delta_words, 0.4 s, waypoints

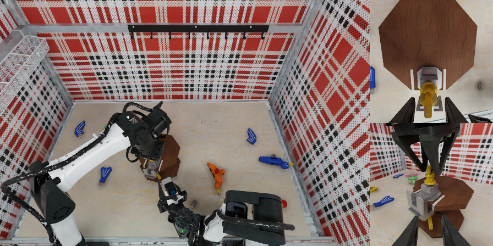R -72 723 322, -45 0 89, 89 -1 45, 31. L -116 681 409, 5 97 25, 97 1 -23, 37. Camera 876, 0 77 64, 100 -1 0

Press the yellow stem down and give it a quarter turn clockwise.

R tipaway 0 close 1 L right 0 tipleft 1 close 37
